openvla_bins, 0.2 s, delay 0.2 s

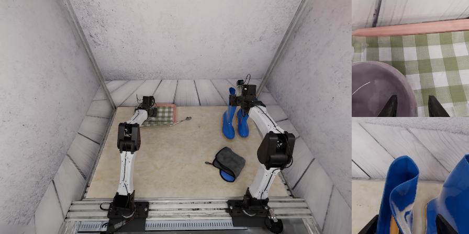R 384 -124 945, 6 -30 95, 99 -7 -9, 68. L -179 -36 1136, 6 -1 100, 100 8 -6, 35. Camera 886, 0 -67 -75

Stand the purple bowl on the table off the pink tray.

127 133 117 128 128 128 182 128 128 128 128 128 128 92
